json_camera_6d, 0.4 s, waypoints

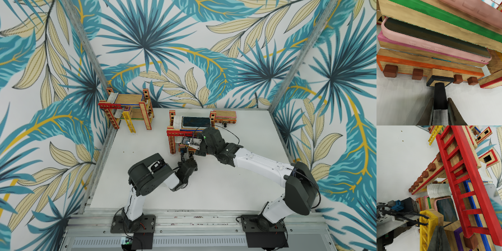R 20 82 827, -58 -12 80, 25 -97 3, 0. L 16 193 967, 23 -39 89, 94 -16 -31, 18. Camera 896, 2 -62 -78
{"right": {"position": [0.020, 0.082, 0.827], "rotation": [-0.772, -0.221, -0.596, 0.250, -0.968, 0.034], "gripper": 0.000}, "left": {"position": [0.016, 0.193, 0.967], "rotation": [-0.265, -0.908, -0.324, 0.936, -0.161, -0.314], "gripper": 0.018}}

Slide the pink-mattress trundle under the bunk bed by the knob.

{"right": {"position": [0.020, 0.082, 0.827], "rotation": [-0.772, -0.221, -0.596, 0.250, -0.968, 0.035], "gripper": 0.000}, "left": {"position": [0.018, 0.184, 0.972], "rotation": [-0.269, -0.906, -0.326, 0.936, -0.167, -0.309], "gripper": 0.000}}
